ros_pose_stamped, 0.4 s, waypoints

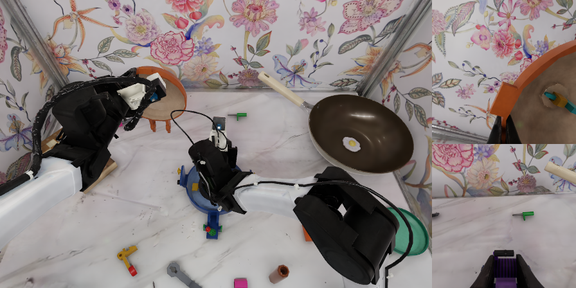R 448 -9 104, 95 -6 -32, -6 -100 -1, 25. L 478 191 311, 98 -21 2, -7 -39 -92, 5. Camera 8 8 696, 58 -1 -81, 0 -100 1
right_pose: {position: {x: 0.4481, y: -0.0086, z: 0.1039}, orientation: {x: 0.811, y: -0.029, z: 0.584, w: 0.013}}
right_gripper: {position: 0.0251}
left_pose: {position: {x: 0.4776, y: 0.1913, z: 0.3109}, orientation: {x: -0.540, y: 0.447, z: -0.634, w: 0.326}}
left_gripper: {position: 0.0048}

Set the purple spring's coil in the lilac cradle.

right_pose: {position: {x: 0.4469, y: -0.0098, z: 0.0994}, orientation: {x: 0.812, y: -0.029, z: 0.583, w: 0.018}}
right_gripper: {position: 0.0000}
left_pose: {position: {x: 0.4778, y: 0.1914, z: 0.3109}, orientation: {x: -0.541, y: 0.447, z: -0.634, w: 0.326}}
left_gripper: {position: 0.0000}
